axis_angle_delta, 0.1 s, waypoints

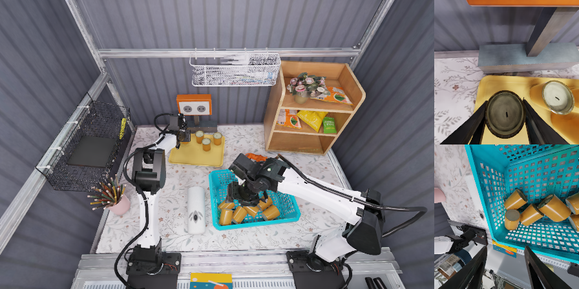R 172 -3 176, 1 37 -93, -4 -93 -37, 59. L 610 242 71, 70 -7 -71, -6 -100 4, 51. Camera -123 60 873, 63 0 -77, -2 -100 -1

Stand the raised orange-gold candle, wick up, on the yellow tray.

right position: -0.1 -0.5 -2.1; rotation: -0.86 0.05 -0.51 4.9; gripper: 5.8
left position: 0.6 1.1 0.7; rotation: 0.39 -0.76 0.52 2.3; gripper: 1.0
